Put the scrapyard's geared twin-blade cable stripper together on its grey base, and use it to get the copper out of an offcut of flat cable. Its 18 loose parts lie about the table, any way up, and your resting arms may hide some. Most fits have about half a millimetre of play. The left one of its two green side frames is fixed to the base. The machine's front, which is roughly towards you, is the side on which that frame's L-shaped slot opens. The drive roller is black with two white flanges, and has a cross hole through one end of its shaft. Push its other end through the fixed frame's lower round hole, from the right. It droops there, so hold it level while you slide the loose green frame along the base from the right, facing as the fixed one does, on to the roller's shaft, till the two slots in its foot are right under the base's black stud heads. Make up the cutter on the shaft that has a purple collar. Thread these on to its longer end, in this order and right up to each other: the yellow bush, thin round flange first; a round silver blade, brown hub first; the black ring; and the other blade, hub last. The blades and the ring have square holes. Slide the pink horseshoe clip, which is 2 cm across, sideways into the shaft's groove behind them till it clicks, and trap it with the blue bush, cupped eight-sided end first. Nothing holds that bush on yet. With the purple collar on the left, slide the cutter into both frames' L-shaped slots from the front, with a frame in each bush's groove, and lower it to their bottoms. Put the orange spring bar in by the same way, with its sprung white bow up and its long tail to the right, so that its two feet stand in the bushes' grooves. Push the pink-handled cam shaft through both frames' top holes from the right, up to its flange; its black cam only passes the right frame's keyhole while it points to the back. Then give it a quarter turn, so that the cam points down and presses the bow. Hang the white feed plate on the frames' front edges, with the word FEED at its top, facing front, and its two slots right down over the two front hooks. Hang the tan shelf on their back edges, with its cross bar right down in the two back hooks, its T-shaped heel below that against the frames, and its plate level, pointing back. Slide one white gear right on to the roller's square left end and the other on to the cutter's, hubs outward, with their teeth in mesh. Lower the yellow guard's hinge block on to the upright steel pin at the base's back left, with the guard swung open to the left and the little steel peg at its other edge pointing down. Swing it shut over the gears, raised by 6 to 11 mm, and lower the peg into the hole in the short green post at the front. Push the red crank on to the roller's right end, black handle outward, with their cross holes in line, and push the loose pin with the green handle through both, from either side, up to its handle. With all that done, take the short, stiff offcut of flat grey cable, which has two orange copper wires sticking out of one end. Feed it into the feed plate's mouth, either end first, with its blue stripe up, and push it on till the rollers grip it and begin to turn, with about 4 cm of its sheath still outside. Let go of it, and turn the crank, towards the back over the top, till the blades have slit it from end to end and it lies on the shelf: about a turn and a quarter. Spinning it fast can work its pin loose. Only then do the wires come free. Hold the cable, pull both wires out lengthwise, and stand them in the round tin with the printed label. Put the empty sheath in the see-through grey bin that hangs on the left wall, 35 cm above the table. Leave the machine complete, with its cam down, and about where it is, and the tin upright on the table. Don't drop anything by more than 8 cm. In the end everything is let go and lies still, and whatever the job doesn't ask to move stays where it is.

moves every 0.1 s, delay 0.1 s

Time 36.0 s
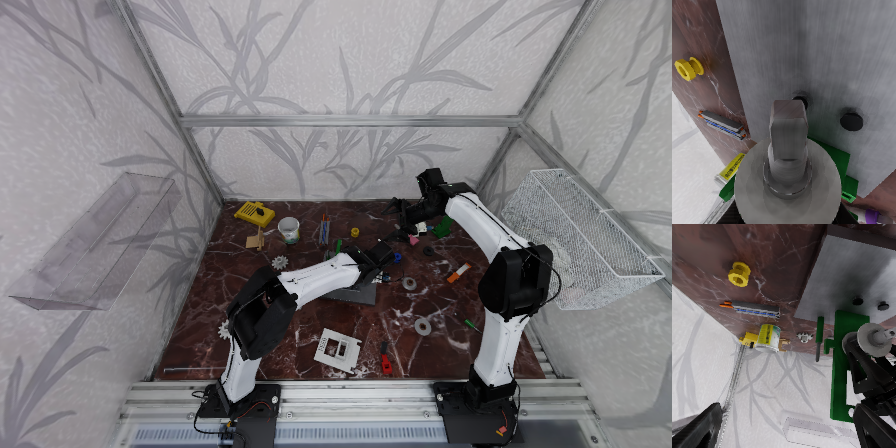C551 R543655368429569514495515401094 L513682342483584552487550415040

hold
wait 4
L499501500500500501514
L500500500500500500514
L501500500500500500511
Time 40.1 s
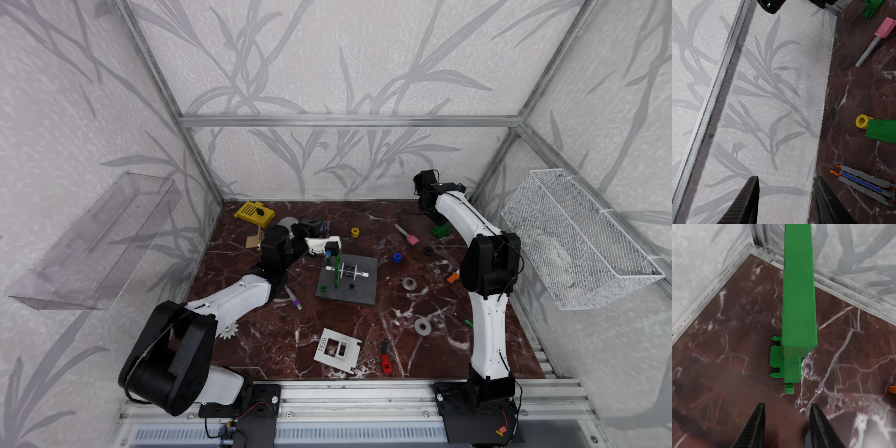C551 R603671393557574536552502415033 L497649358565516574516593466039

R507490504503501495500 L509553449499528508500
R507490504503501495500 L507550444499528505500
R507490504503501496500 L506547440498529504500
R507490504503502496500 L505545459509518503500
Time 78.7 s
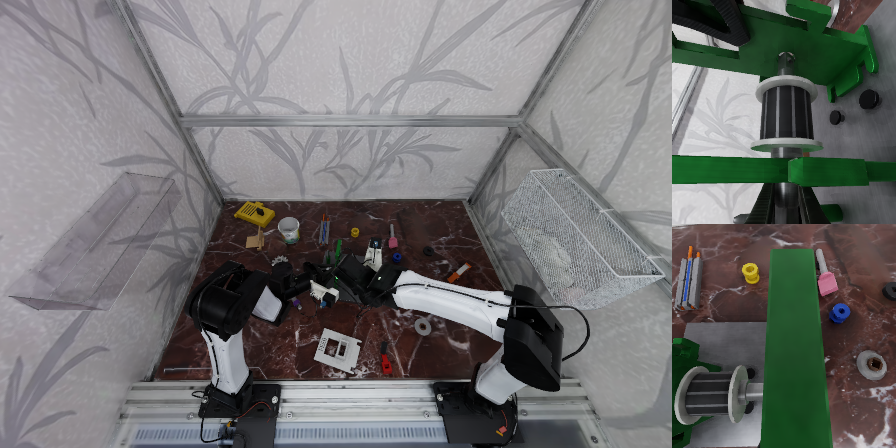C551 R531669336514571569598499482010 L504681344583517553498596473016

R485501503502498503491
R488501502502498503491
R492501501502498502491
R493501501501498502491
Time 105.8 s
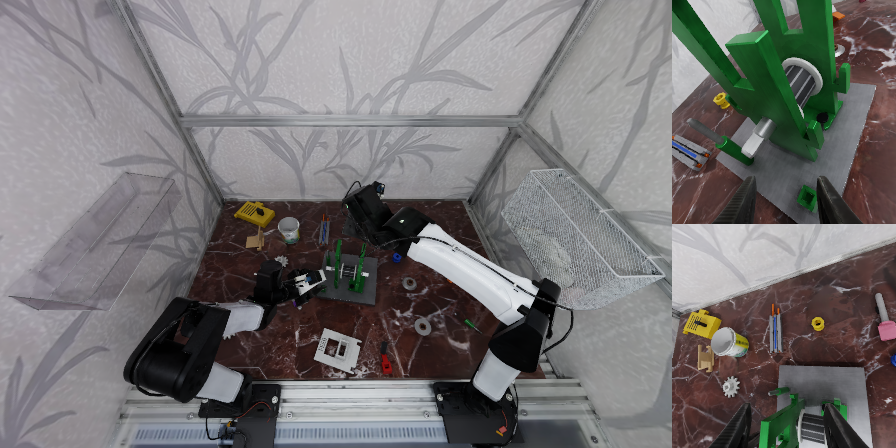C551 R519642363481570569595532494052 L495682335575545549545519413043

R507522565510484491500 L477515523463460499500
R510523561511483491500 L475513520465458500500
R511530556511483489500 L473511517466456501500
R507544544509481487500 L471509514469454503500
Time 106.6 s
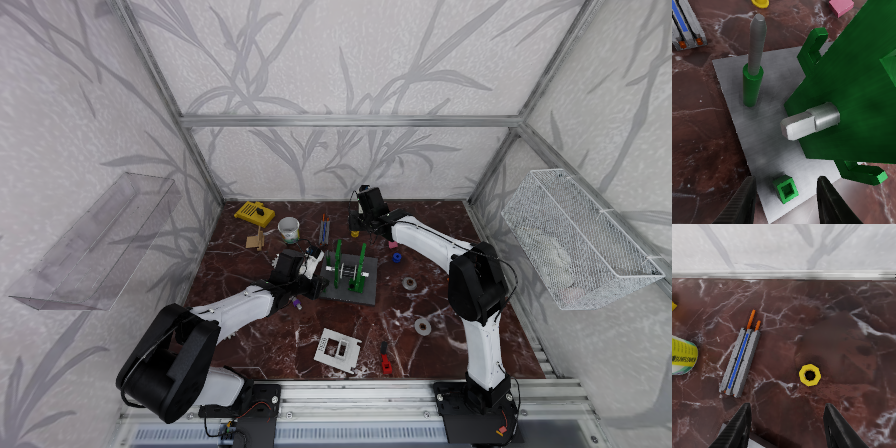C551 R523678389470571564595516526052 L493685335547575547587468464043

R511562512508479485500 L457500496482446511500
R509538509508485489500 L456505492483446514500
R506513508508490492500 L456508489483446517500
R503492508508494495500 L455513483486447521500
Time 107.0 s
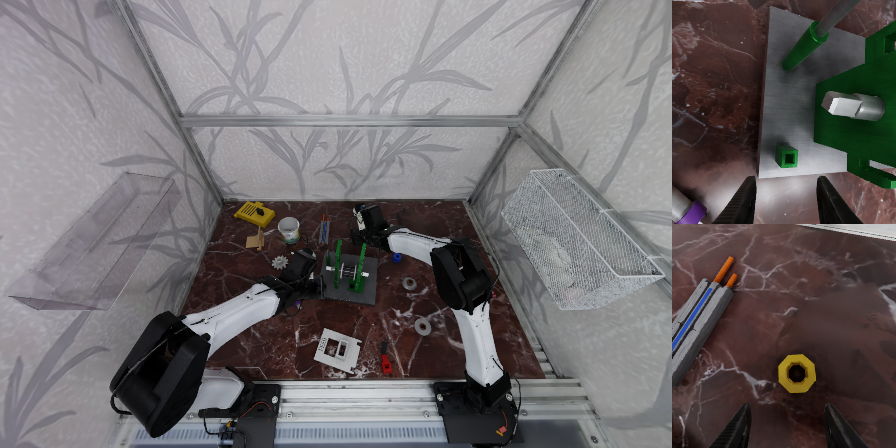C551 R526695389468574560592509537052 L491686330528586543595468503043

R502485508508496496500 L455519478487448525500
R504488505506497496500 L450520472494449530500
R505489504505498496500 L447514472502450535500
R506491503504499496500 L451502486508463530500
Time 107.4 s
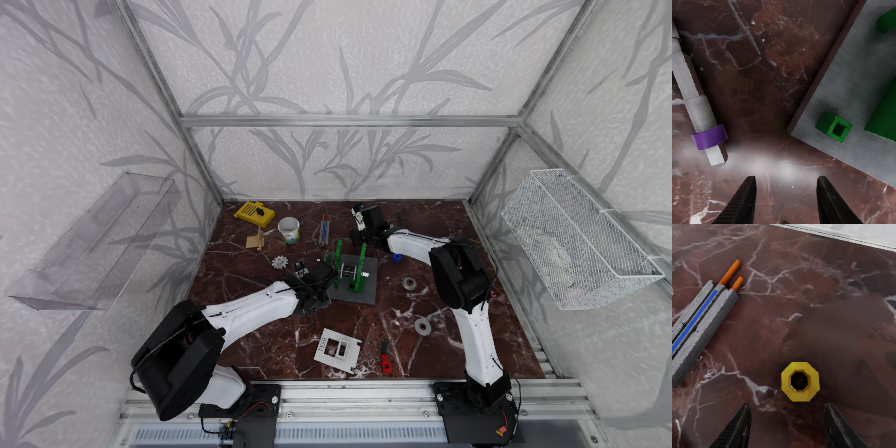C551 R524693390466571562591509540052 L487694316492595531588492547043

R507491503504499495500 L457493502511474523500
R507491503503499495500 L462488514511484517500
R507492503503499495500 L468488517510490515500
R507491503503499495500 L472488517509493514500
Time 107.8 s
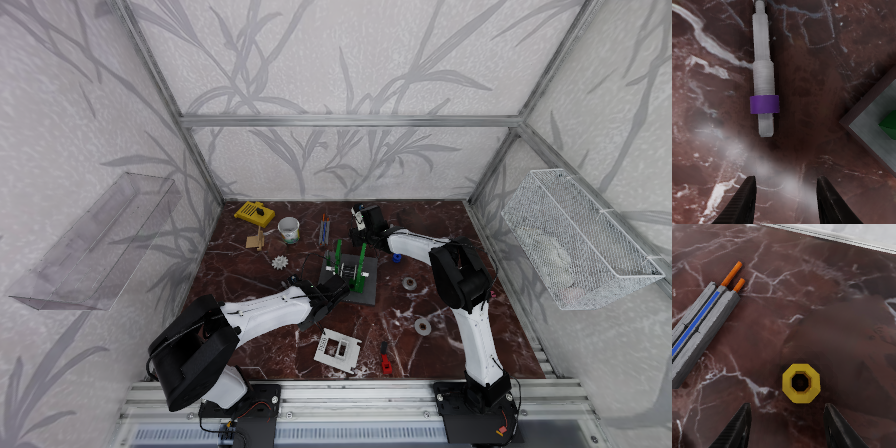C551 R524693390466571562591509541052 L483694314482594530581496558043

R507491503503500495500 L474489516509495514500
R507491503503500495500 L475489516508496514500
R507492503503500495500 L475490516508496514500
R507491503503500495500 L475490516508496514500
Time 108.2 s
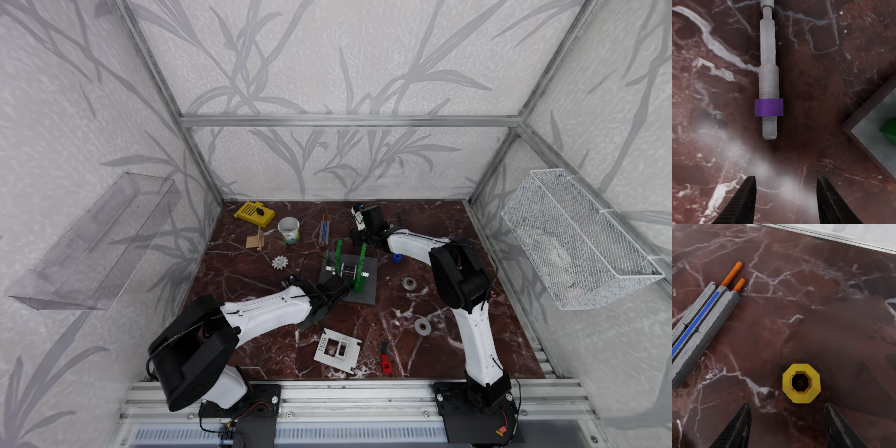C551 R524693390466571562591509541052 L483694314482593530580496560043

R507491503503500495500 L475490516508497514500
R507492503503500495500 L475490515508497514500
R507492503503500495500 L475490515508497514500
R507492503503500495500 L476490515508497514500
R507491503503500495500 L476490515508497514500
R507491503503500495500 L476490515507497514500
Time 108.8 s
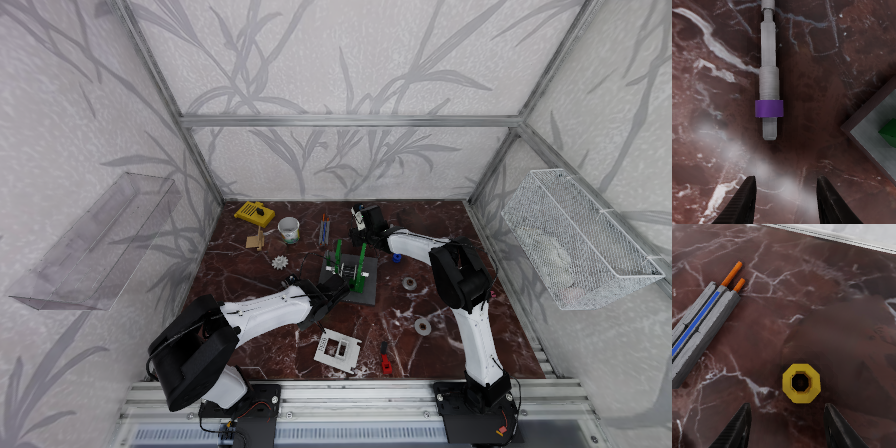C551 R524693390466571562591508541052 L483694315481593531580496560043

R506492502503500496500 L476491515507497514500
R506491502503500496500 L476491515507497513500
R506492502503500496500 L476491514507497514500
R506492502503500496500 L476491514507497514500
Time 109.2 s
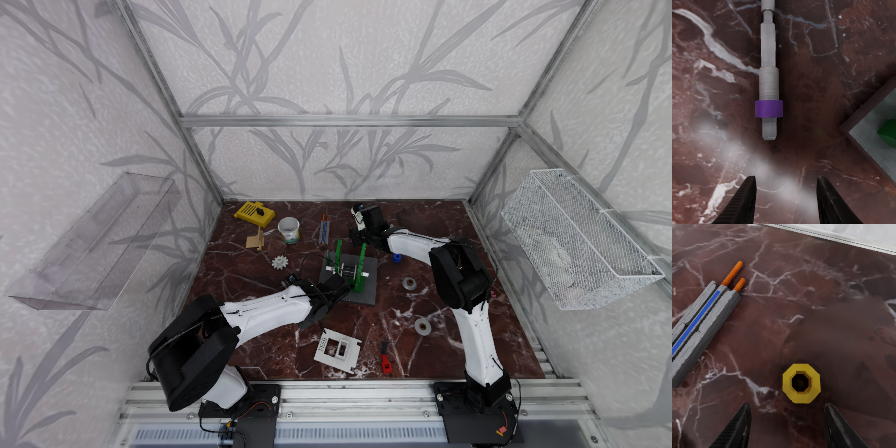C551 R524693390466571562591508541052 L483694314482594530580496560043

R506492502503500496500 L476491514507497513500
R500500500500500500500 L500500500500500500500
hold
L497499502
L488497507504498506500
R502500501 L483496510505498508500
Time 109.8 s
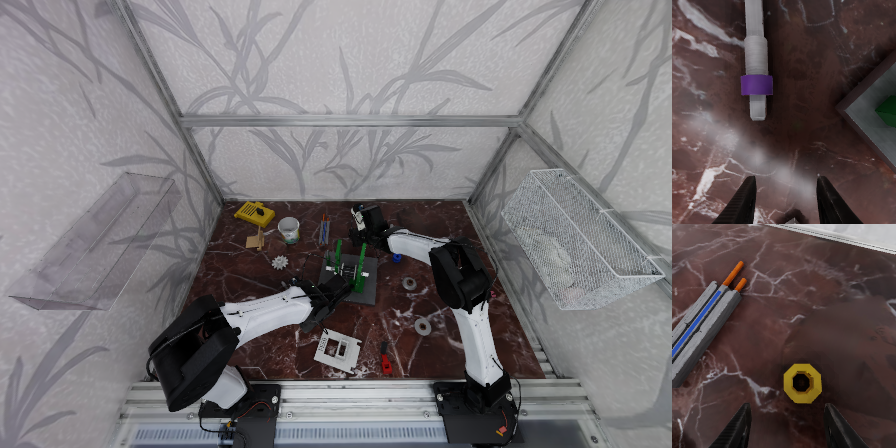C551 R524693390465571562591508541052 L487695312489596526580493560043

L481495511506498509500
R502500501 L480495512506498510500
R502500501 L479495512507498510500
R502500501 L479495512507498510500
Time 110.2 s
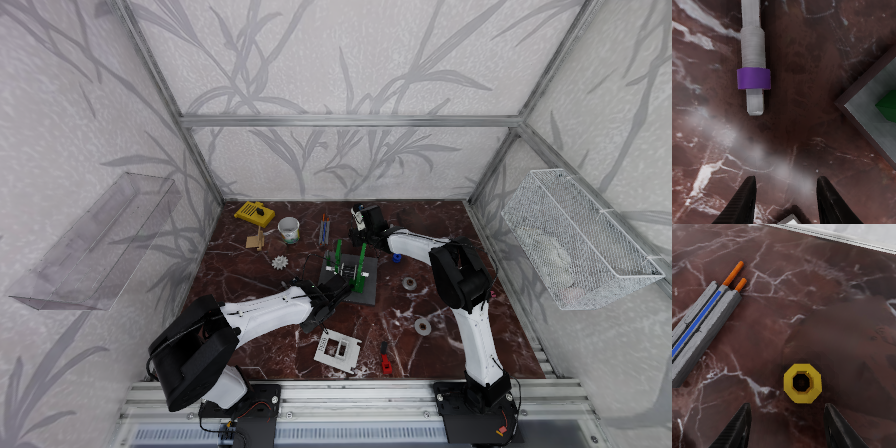C551 R524693390465571562591508541052 L488695312490596525580492560043

R502500501 L471493517510497515500
L464491521511496518500
L459489524513496521500
L458489523513496521500
L458489522512496521500
L459489520511496521500
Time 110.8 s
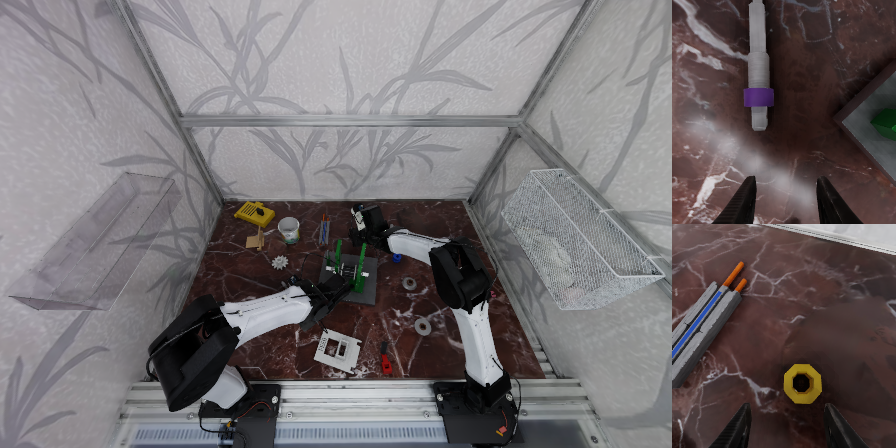C551 R524693390465571562591508541052 L484694315485594530579493561043

L460489518510497521500
L461489517509497521500
L462489517509497521500
L462489517509497521500
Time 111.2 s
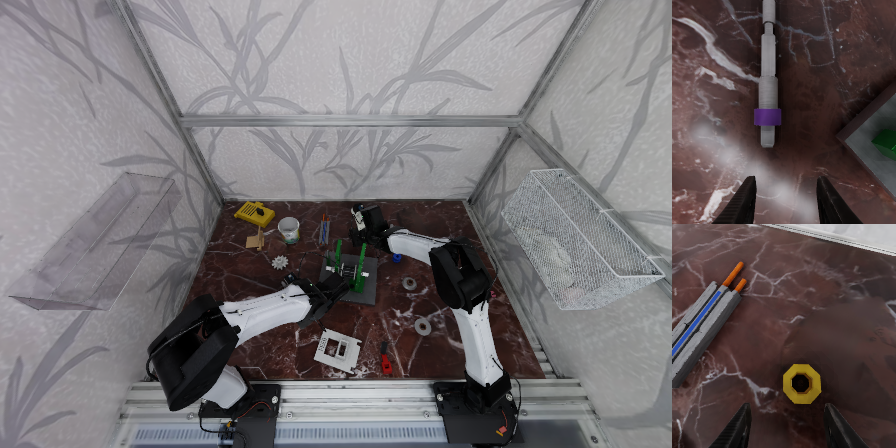C551 R524693390466571562591508542052 L481693317479592534578495562043

L464489517509498520500
L466490515508498518500
L469491513507498517500
L470492512506499517500
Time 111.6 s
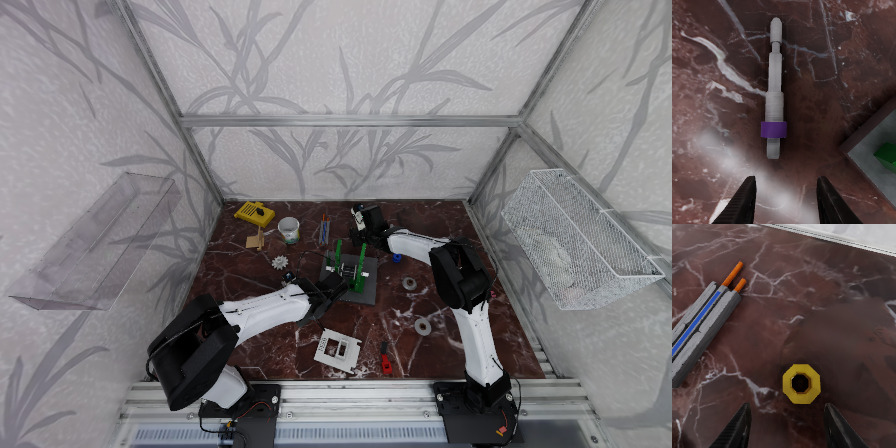C551 R524693390466571562591508541052 L480692318476590535578496563043

L471492512506499516500
L471492511506499516500
L471492511506499516500
L471492511506498516500
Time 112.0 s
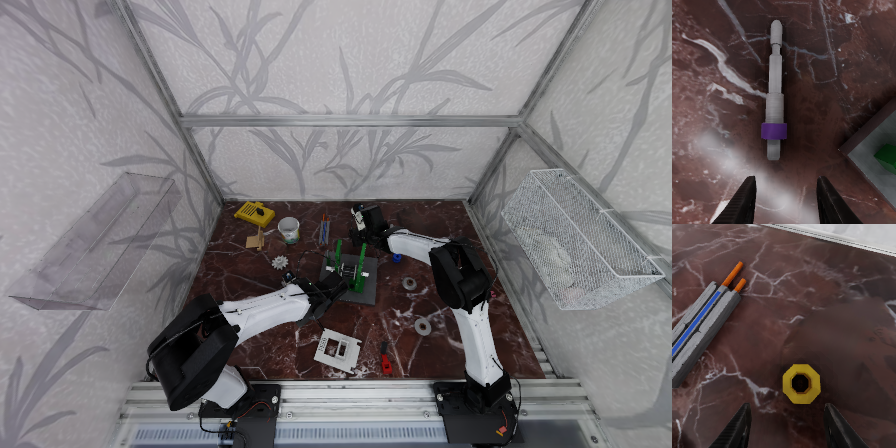C551 R524693390466571562591508541052 L479692318476590536578496563043

L471492511506498516500
L471492511506498516500
L471492511506498516500
L471492511506498516500
L474493510505499515500
L480493509505500513500
L486492509505500510500
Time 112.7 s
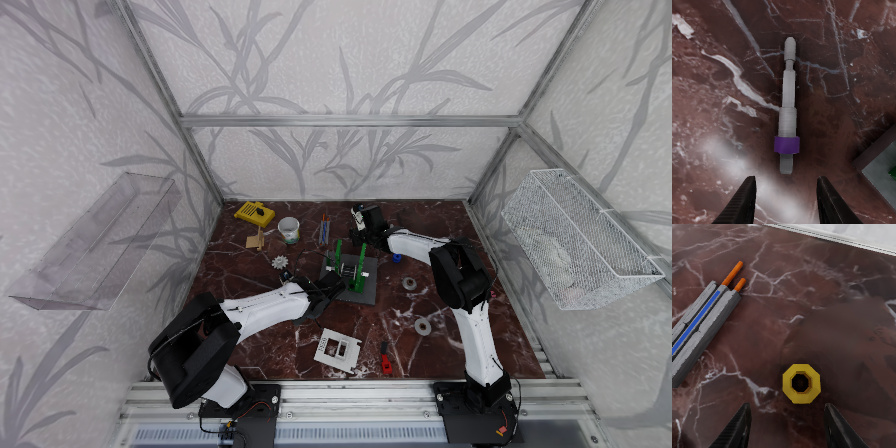C551 R524693390466571562591508541052 L475692319469588535577502564043

L489492509506500508500
L491492509506500507500
L491492509506500506500
L492492509506500506500
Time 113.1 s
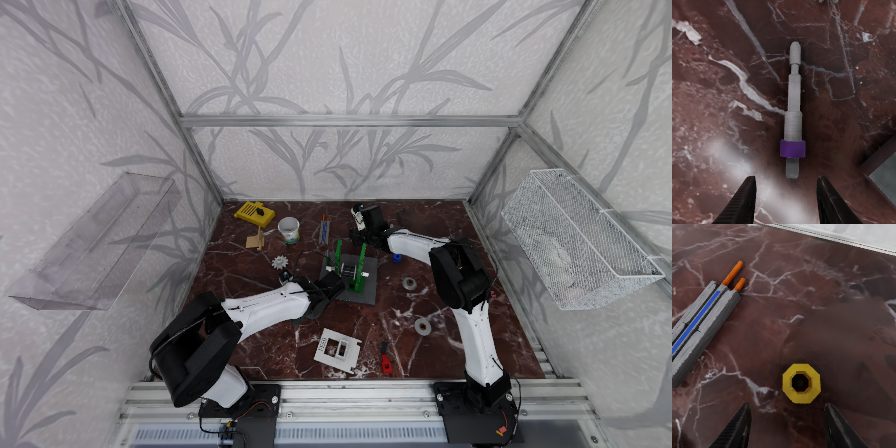C551 R524693390466571562591508541052 L474692319468588535577503563043

L492492509506500506500
L492492509506500506500
L492492509506500506500
L492492509506500506500
L493493508505500505500
L494494507504500504500
L496496505503500503500
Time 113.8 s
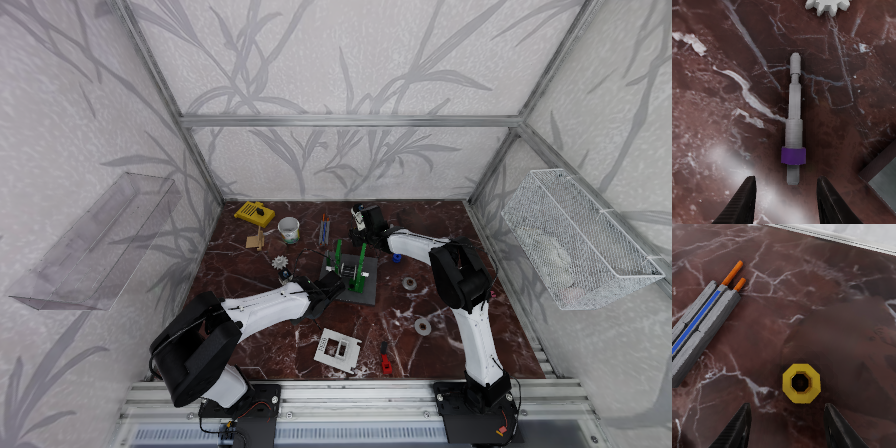C551 R524693390466571562591508541052 L473691320465586538577504563043

L497496504503500502500
L498497503
L499497503
L499498502
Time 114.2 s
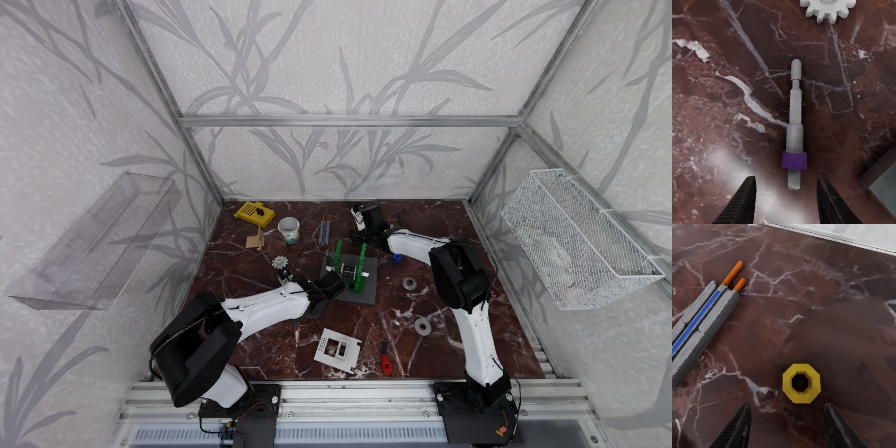C551 R524693390466571562591508541052 L473691320464585539577504563043

L499498502
L499498502
L499498502
L499498502
L500498502
L500498501
hold
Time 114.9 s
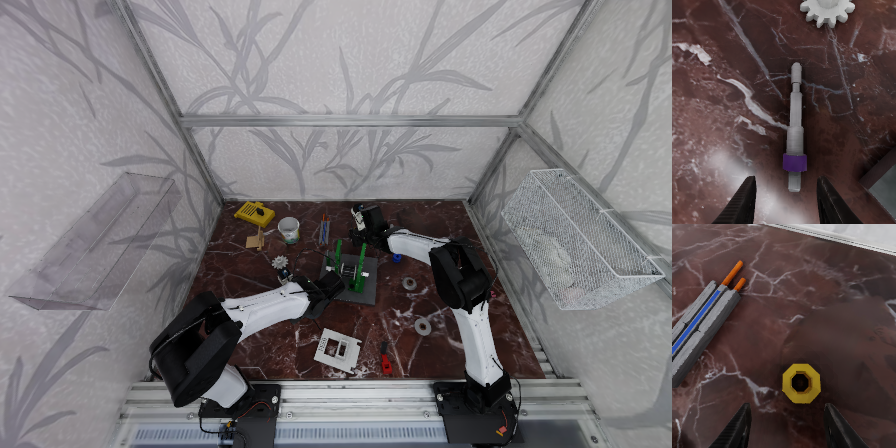C551 R524693390466571562591508541052 L472691321463584539577504563043

hold
L498506504500500499491
L495511507500500499491
L493515508500501499495
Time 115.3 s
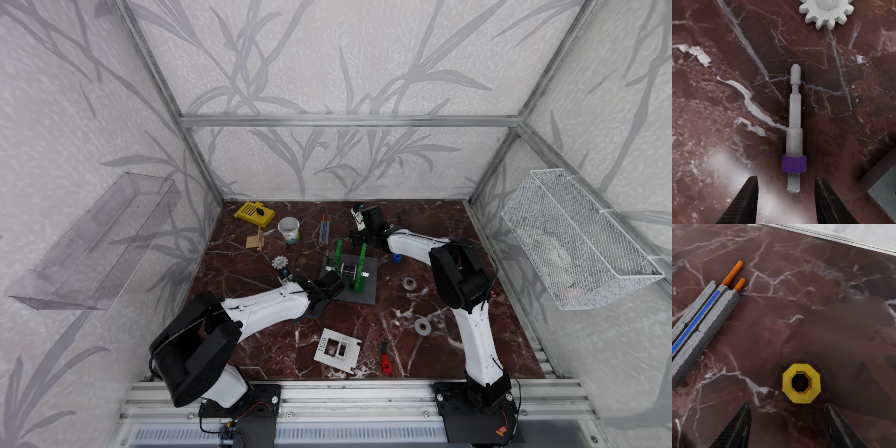C551 R524693390466571562591508541052 L471692322464584540577503564036

L495514505
L498513505
L500512505
L499513505
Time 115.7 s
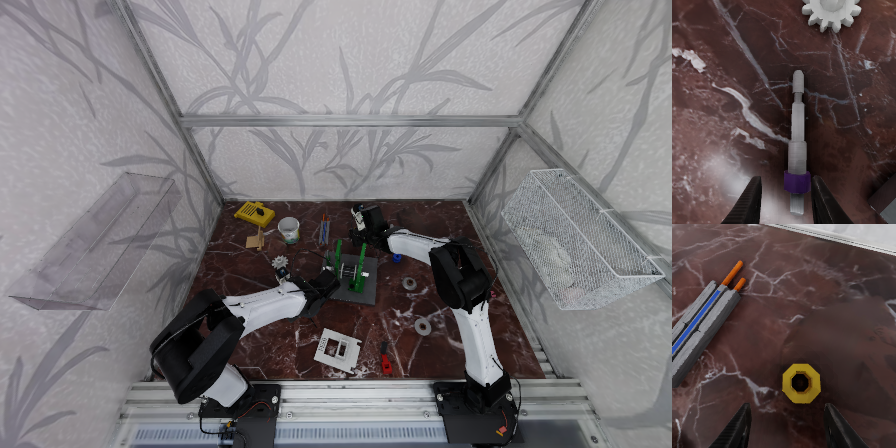C551 R524693390466571562591508541052 L470694323464584540578503563035

L498512503498501499500
L499512503
L499512503
L499513502
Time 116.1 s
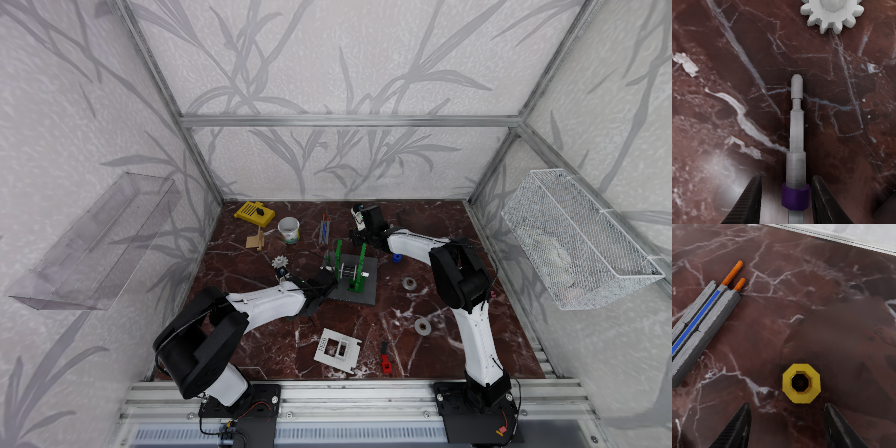C551 R524693390466571562591508541052 L469696325464584540578503563035

L500511500
L501508500
L502507499
L502507498
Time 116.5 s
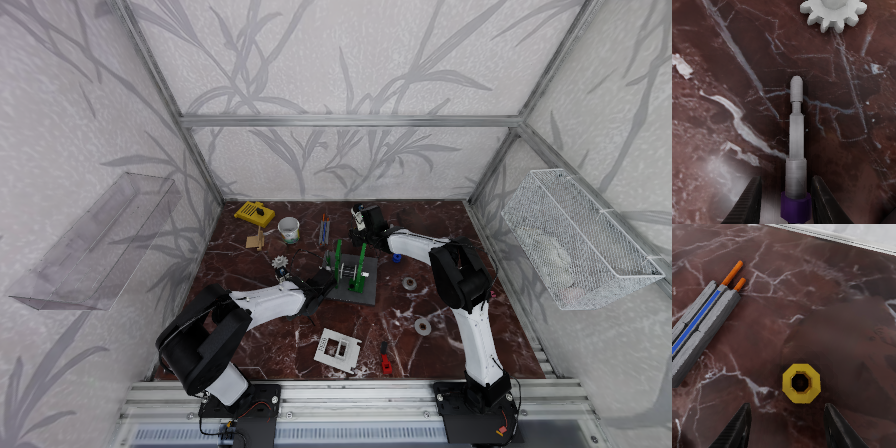C551 R524693390466571562591508541052 L469697326464584541578503562035

L501507498
L501507498
L501506497
L501506497
L501506497
L501506497
L501506497
L501506497
L500505498
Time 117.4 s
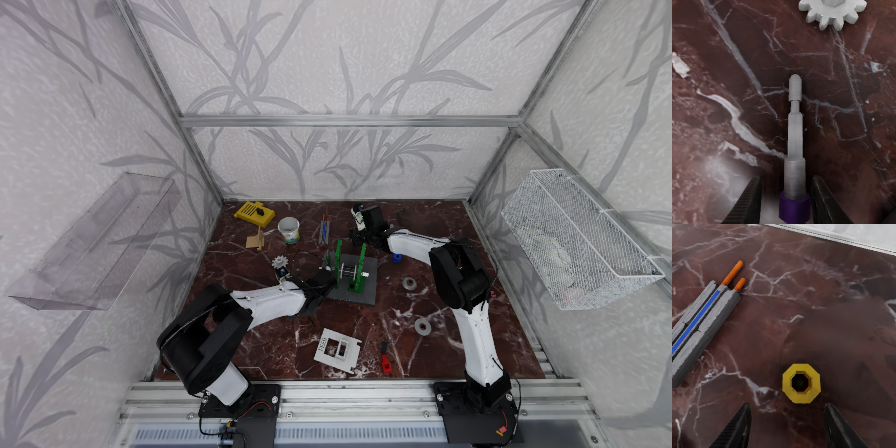C551 R524693390466571562591508541052 L469698325464585540578504562035

L501503499
L500501500
hold
hold
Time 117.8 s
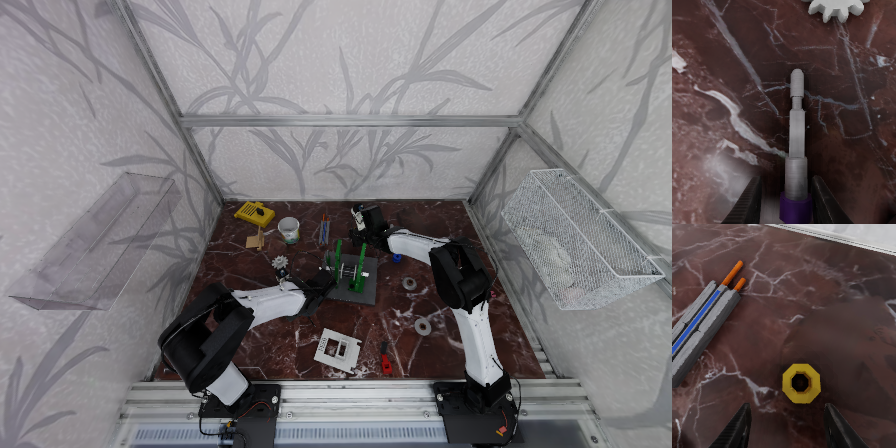C551 R524693390466571562591508541052 L469699325465585539578504562035

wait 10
L503500499500500499500
L505501498
L508501496499500498500
L509502495
L510502495499500497500
L511502495499500497500
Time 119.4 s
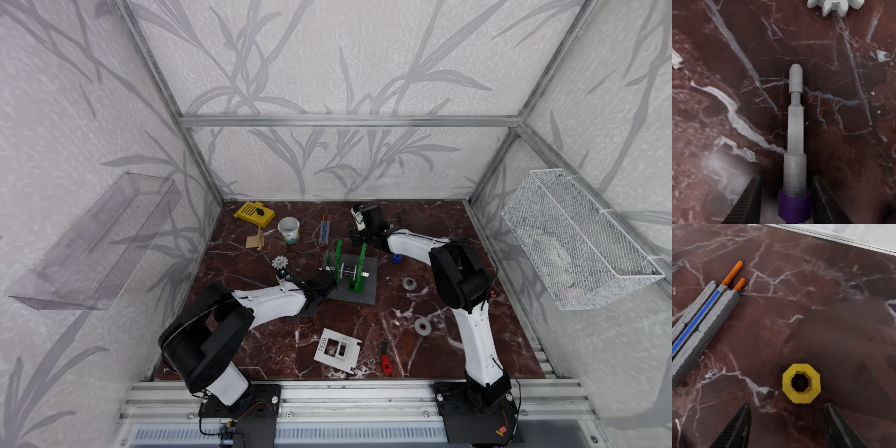C551 R524693390466571562591508541052 L470700324466586539579503562035

L511501495499499497500
L511501494499499497500
L511501494499499497500
L511501495499499497500
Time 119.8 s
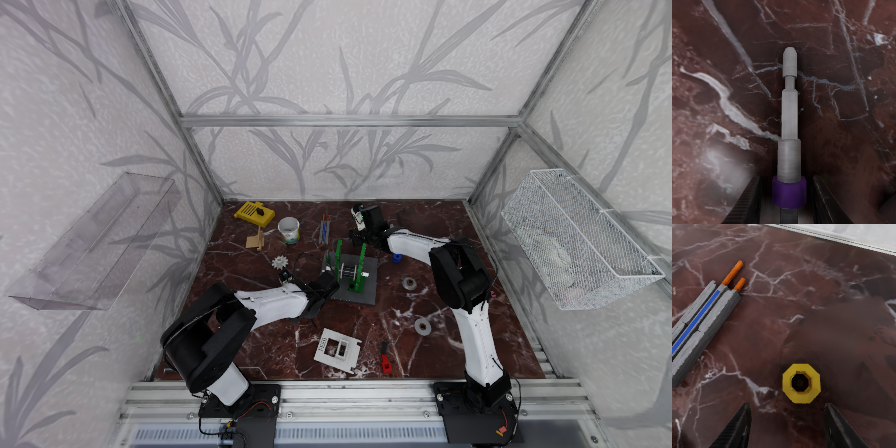C551 R524693390466571562591508541052 L472700323469587538579502561035

L507500497
L503499500
L500497502
L499497502
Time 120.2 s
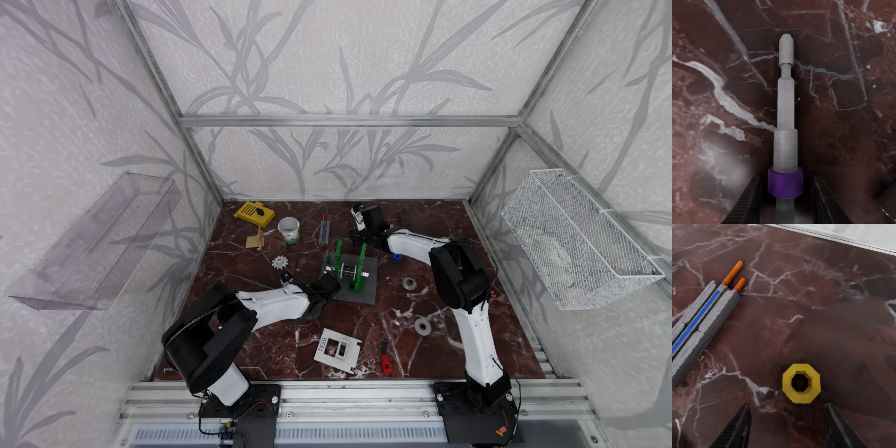C551 R524693390466571562591508541052 L473701322470588537579501561035

L497496504
L495496505
L497496504
L500496503
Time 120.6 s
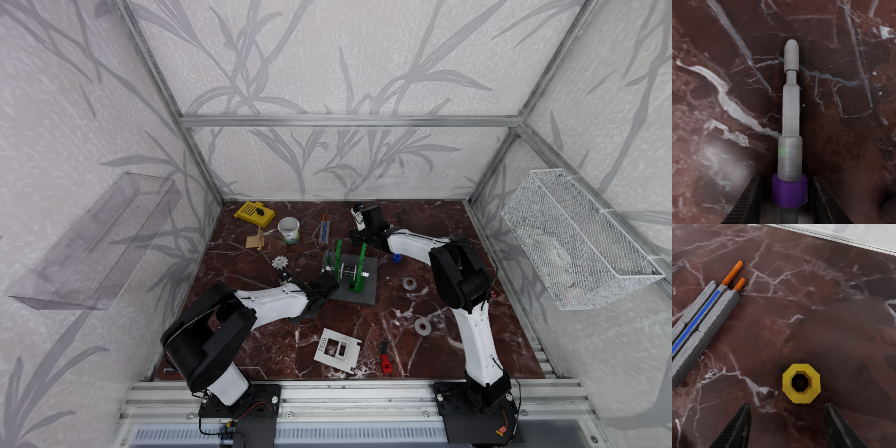C551 R524693390466571562591508541052 L472701323469588536578502562035

L502496502
L502495502
L502496502
L502496502
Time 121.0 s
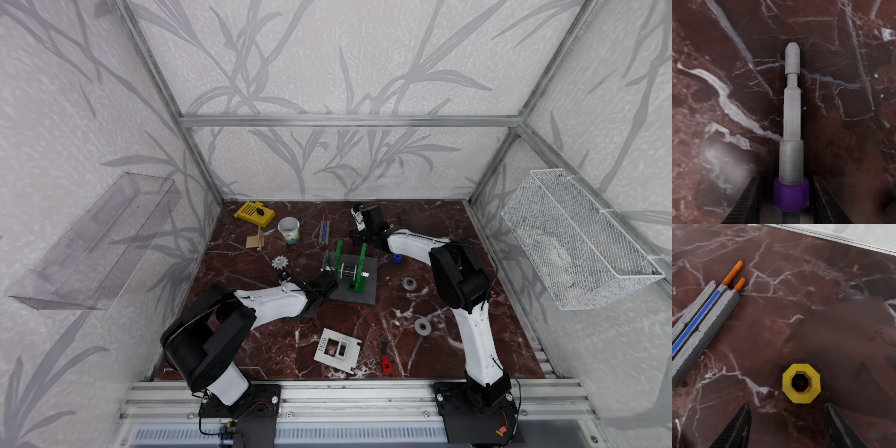C551 R524693390466571562591508541052 L472701323469588536579502562035

L502495502
L502495502
L502495502
L502496502
L502496502
L501496502
L502496502
L502496502501500499476
L502496502501500499476
L501496502501500499487
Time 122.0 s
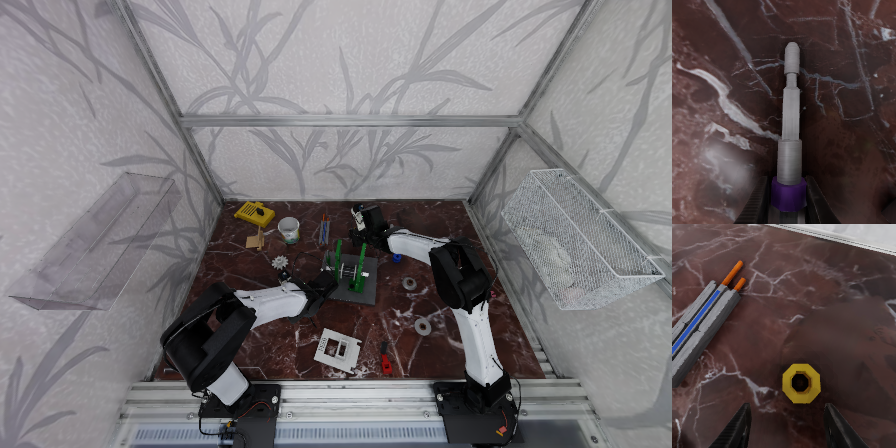C551 R524693390466571562591508541052 L472701323469588536579502562022

L502496502501500499490
L502496502501500499490
L502495502501500499490
L502495502
L502496502
L502496502
L502496502
L502495502
L502496502
L502496502
L501496502
L502496502
L501496502
L501496502
L501496502
L502496502
L501486502
L501477501
L501470502
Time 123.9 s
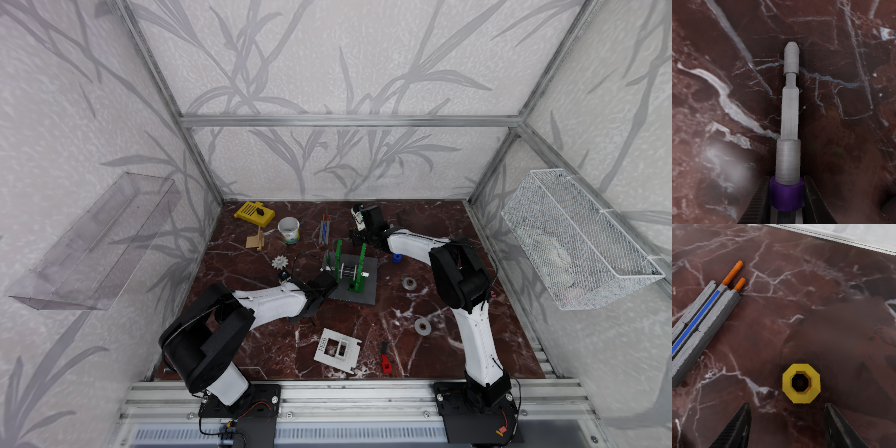C551 R524693390466571562591508541052 L472699322470588536579502561022

L501469502
L500479500
L498489498
L498496498
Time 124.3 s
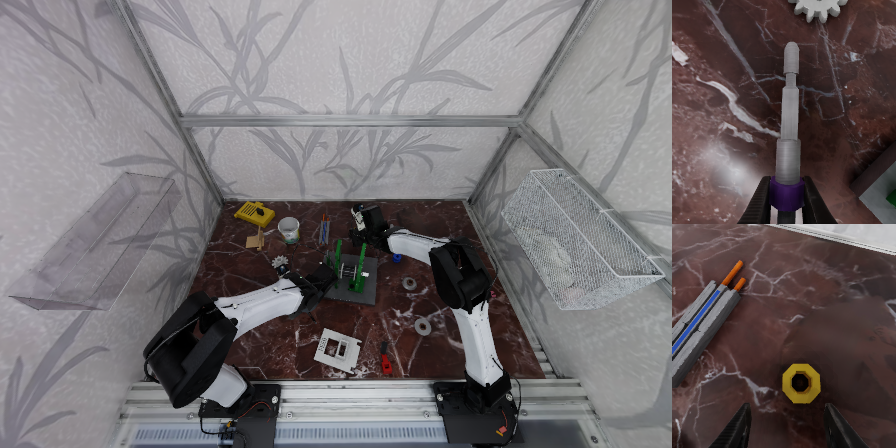C551 R524693390466571562591508541052 L472692323471588537579500561022

L499496500
L501496501
L501496502
L501496502
